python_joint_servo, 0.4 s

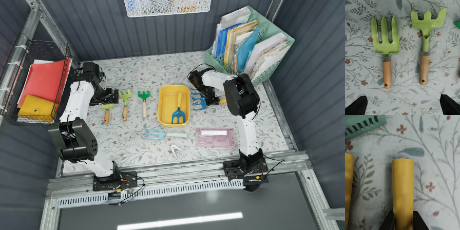R joints 23 126 89 -66 30 116, 360 -243 15, 0 -53 -85, -100 -1 0, 20. L joints 3 95 81 -63 0 3, 347 319 140, 23 0 -97, -1 -100 0, 90. Camera -163 38 922, 46 -3 -89, -10 -99 -2
right.servo_j([0.396, 2.198, 1.553, -1.158, 0.523, 2.021])
right.gripper.move(0.020)
left.servo_j([0.049, 1.654, 1.408, -1.101, -0.004, 0.057])
left.gripper.move(0.090)

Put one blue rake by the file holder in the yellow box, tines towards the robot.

right.servo_j([0.396, 2.186, 1.571, -1.197, 0.515, 2.016])
right.gripper.move(0.000)
